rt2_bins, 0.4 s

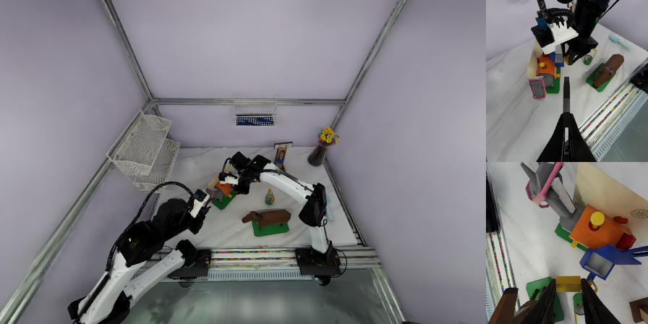R 276 79 186, 7 36 -93, 99 -14 3, 32. L 128 203 281, 61 -48 -64, -62 -78 -1, 6. Camera -125 63 892, 63 -2 -77, -1 -100 1

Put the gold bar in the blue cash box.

0 147 125 116 143 133 75 254 128 128 128 128 128 128 255
